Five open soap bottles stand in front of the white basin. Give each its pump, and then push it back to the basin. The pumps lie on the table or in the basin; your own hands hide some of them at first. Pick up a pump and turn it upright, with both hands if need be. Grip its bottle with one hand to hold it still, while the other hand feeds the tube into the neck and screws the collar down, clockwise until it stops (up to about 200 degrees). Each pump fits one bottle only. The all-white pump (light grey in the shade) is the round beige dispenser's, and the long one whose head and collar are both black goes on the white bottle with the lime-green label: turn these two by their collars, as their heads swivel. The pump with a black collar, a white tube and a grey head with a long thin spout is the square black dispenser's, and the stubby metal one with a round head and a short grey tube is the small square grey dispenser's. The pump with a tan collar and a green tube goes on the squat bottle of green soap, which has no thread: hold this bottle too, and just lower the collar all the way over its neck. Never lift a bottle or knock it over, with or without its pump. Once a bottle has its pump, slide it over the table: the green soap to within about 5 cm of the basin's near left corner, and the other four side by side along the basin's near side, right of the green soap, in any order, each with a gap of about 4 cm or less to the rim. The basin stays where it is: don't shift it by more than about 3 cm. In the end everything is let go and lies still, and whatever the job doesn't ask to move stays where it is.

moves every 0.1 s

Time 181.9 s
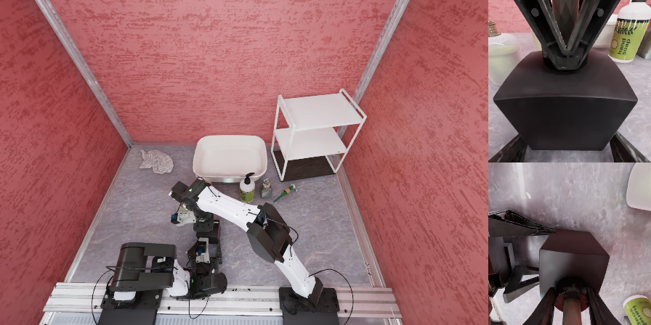C551 R463701333498600502500497600034 L464718326505520598600499495080

R502508500497564499500
R502508500497566500500
R501508500497566500500
R502508500496567500500
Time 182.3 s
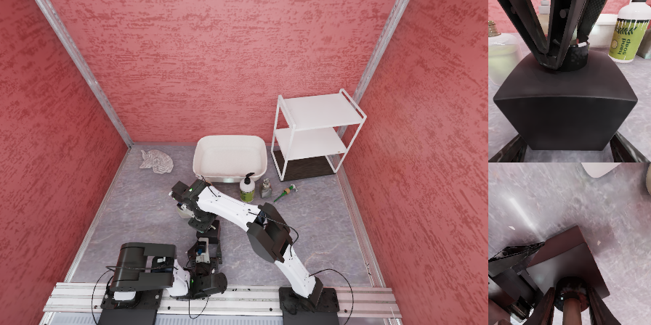C551 R463701334498600503554499584034 L464718326505520598600499495080

R502508500496568499500
R502508500496569499500
R502508499497552499500
R501508500498535499500
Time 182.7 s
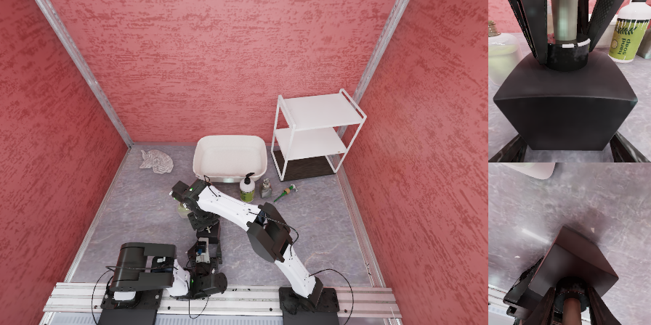C551 R463701334499600503587500549034 L464718326505520598600499495080

R501508499498521499500
R502508499498517498500
R502508499498515498500
R502507499498513498500
